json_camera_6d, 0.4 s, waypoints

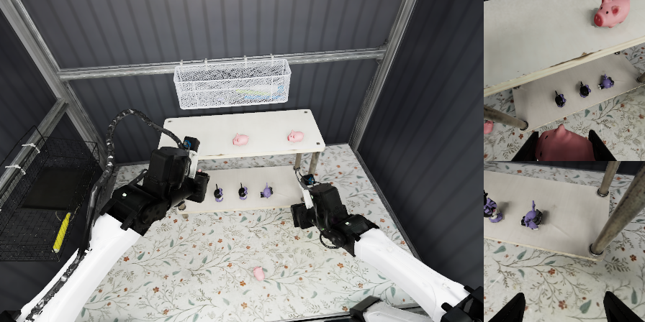R 194 145 817, -18 -8 98, 96 -23 16, 71. L -114 43 689, 26 -18 95, 95 21 -22, 43. Camera 874, -4 -69 -72
{"right": {"position": [0.194, 0.145, 0.817], "rotation": [-0.209, -0.971, -0.115, 0.961, -0.225, 0.161], "gripper": 0.071}, "left": {"position": [-0.114, 0.043, 0.689], "rotation": [0.162, -0.962, -0.222, 0.952, 0.211, -0.219], "gripper": 0.043}}

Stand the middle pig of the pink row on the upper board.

{"right": {"position": [0.194, 0.145, 0.817], "rotation": [-0.209, -0.971, -0.114, 0.960, -0.226, 0.164], "gripper": 0.072}, "left": {"position": [-0.168, -0.043, 0.687], "rotation": [-0.094, -0.958, -0.271, 0.988, -0.123, 0.090], "gripper": 0.039}}
